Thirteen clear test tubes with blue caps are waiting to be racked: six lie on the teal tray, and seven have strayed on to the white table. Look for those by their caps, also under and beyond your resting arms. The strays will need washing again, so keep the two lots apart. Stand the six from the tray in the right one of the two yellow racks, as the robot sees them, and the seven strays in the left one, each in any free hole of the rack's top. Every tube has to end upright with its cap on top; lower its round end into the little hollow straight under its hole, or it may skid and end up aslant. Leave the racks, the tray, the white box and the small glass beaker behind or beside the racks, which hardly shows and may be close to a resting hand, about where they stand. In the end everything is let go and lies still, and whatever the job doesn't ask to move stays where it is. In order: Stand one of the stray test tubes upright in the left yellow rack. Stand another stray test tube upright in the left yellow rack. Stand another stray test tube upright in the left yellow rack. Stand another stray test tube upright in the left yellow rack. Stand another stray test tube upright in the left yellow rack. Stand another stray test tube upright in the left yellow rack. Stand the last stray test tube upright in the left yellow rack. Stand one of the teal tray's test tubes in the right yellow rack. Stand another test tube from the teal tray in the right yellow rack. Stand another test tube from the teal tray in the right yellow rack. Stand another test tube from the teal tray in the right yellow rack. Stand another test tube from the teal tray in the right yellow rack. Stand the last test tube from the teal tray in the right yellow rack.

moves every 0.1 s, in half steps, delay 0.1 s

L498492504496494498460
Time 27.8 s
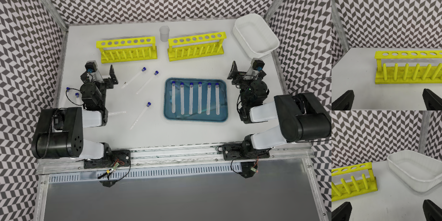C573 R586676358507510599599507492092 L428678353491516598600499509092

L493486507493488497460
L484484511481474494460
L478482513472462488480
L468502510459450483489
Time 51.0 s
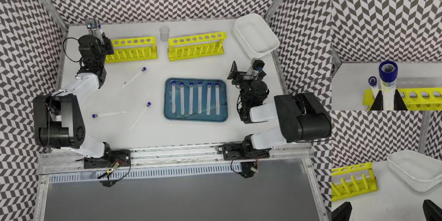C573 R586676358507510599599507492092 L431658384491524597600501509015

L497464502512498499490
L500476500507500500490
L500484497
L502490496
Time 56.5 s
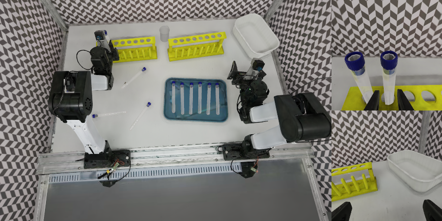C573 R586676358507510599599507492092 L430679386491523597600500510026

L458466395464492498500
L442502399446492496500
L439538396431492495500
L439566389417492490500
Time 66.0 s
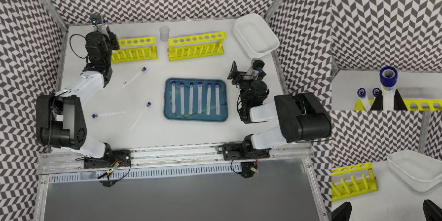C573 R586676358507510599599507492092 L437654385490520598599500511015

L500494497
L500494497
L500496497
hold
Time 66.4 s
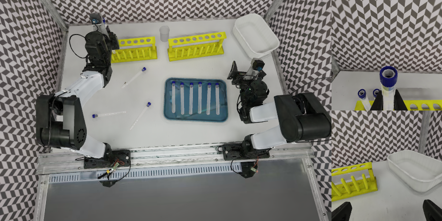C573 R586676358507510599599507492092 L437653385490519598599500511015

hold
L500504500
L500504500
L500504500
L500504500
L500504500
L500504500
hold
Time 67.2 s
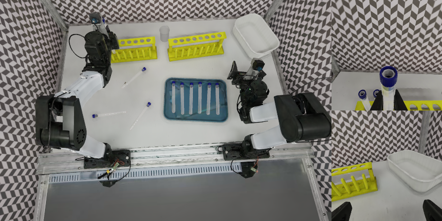C573 R586676358507510599599507492092 L437652385490519598599500511015

L501506516
L503508532
L504518548
L504542558
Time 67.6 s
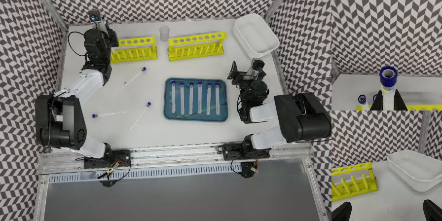C573 R586676358507510599599507492092 L438649388490516598599499511015

L502568535493500500490
L501574512493500500490
L500570500
L499576498
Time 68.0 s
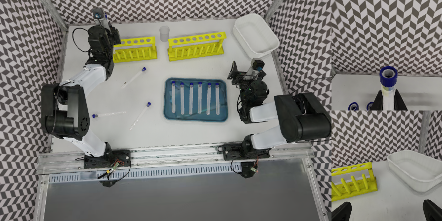C573 R586676358507510599599507492092 L438655392490519598599500511015

L498590501
L498596501
L497592500
L498592497
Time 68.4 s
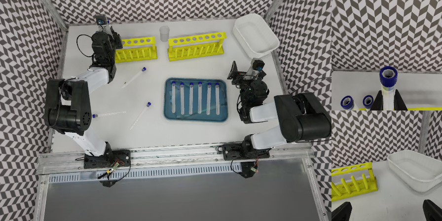C573 R586676358507510599599507492092 L438665393490519598599500511015

L498586497
L498582497
L497570502
L497562507
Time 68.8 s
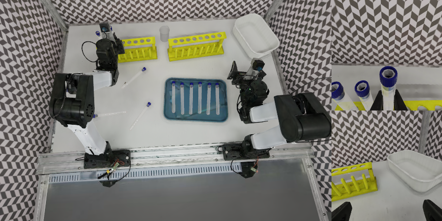C573 R586676358507510599599507492092 L438674393490520597599500511015

L498546504
L500534500
L500526500
L499524498
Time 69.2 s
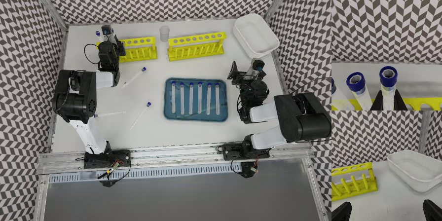C573 R586676358507510599599507492092 L438676394490520598599500511015

L499526498
L499528498
L500528497
L499522496
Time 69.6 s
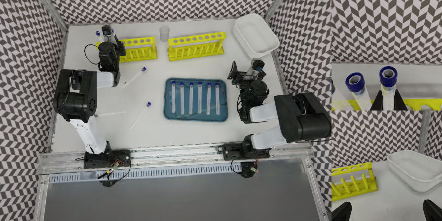C573 R586676358507510599599507492092 L438678394490519598599500511015

L499512496
L499508496
L499506498
L499504498
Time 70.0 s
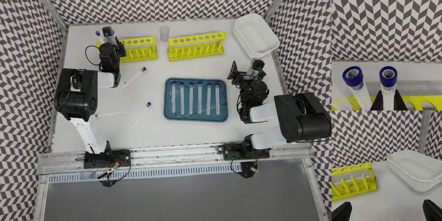C573 R586676358507510599599507492092 L438679394490519598599500511015

L499504498
L499504498
L499504498
L499504498
L499504498
L499504498
L499504498
L499504498
L499504498500500500514
L500504500500500500511
L502484486502500499509
L506460474504500499500
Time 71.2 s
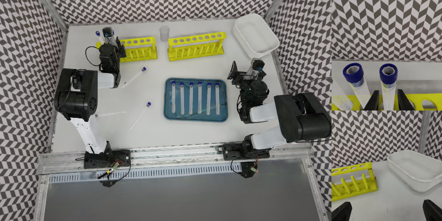C573 R586676358507510599599507492092 L438680393490520597599500511026

L516450440499504498500
L524428415496508498500
L540436396481516497500
L554462389463524496500
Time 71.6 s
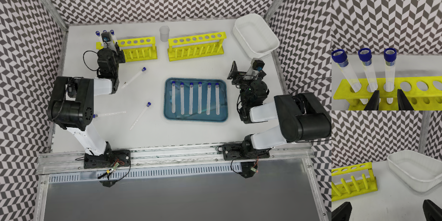C573 R586676358507510599599507492092 L439675381491525596600501509026

L564498389444530497500
L570528387431534499500
L574554375419536503500
L575558367413536508500
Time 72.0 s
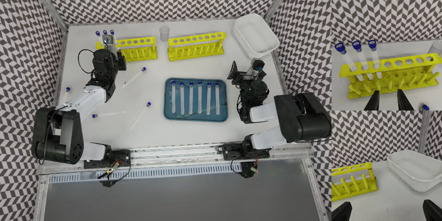C573 R586676358507510599599507492092 L449673365505548587600501494026

L578556350409538513500
L576558337405540518500
L574560324401542526500
L568558318401542530500
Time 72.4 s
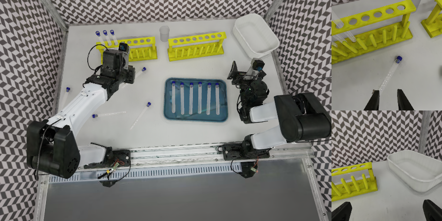C573 R586676358507510599599507492092 L462681346515580557597500474026

L559552329409540534500
L544548337415534535500
L528542358428528533500
L517534378440520530500
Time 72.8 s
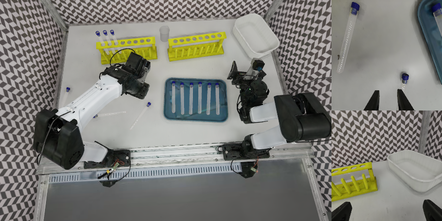C573 R586676358507510599599507492092 L473689324508598517588501453026

L504526412459512521500
L501520438471506515500
L498506465484500509500
L497500478489498505500
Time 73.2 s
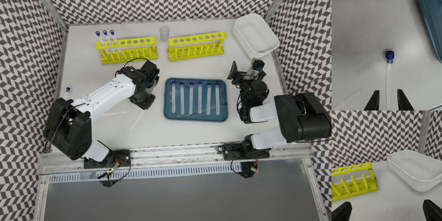C573 R586676358507510599599507492092 L475695315500600502585500448026

L497496482492498503500
L497494485494500502500
L497494485494500502500
L497494485494500502500
L498494487494500502500
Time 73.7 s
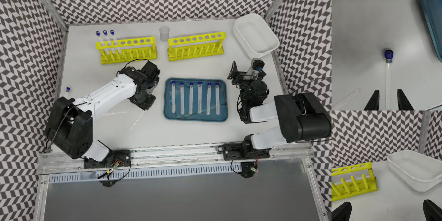C573 R586676358507510599599507492092 L475695314500600500585500448026

L500494490
L501494494
L503494500
L503494505
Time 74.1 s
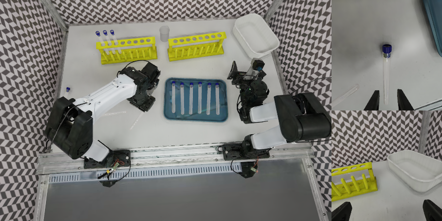C573 R586676358507510599599507492092 L474695312499600497585500448026

L503494505
L502496503
hold
hold
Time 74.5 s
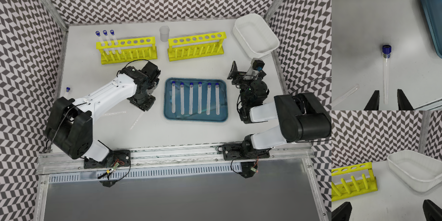C573 R586676358507510599599507492092 L474694313499600498585500448026

L498510501500500503517
L497520502496502505517
L494544502490504510509
L491568501485506513500
